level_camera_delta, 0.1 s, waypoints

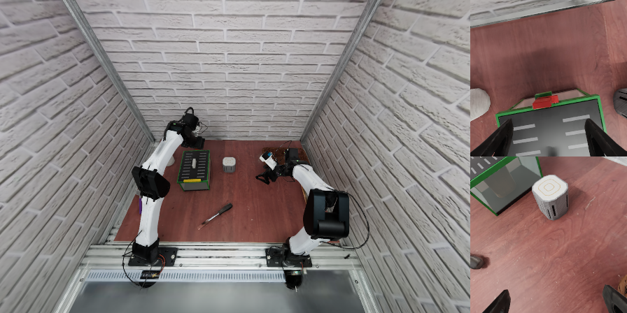R 158 679 432, -69 64 33, 56 17 81, 94. L -226 633 588, 0 90 44, 99 7 -14, 77. Camera 810, 1 78 62, 100 -1 0

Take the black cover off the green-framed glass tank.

R562491468494529487499 L493481488500568540501
